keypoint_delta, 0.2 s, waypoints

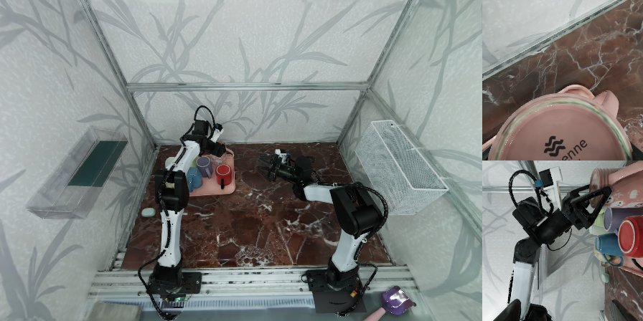R 80 676 546, -92 0 40, 0 100 0, 66. L -126 754 718, 35 75 56, 85 -1 -52, 84. Camera 889, 0 77 64, 100 0 0

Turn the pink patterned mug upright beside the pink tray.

R500502500499506502501497501 L498425486481468549550469504
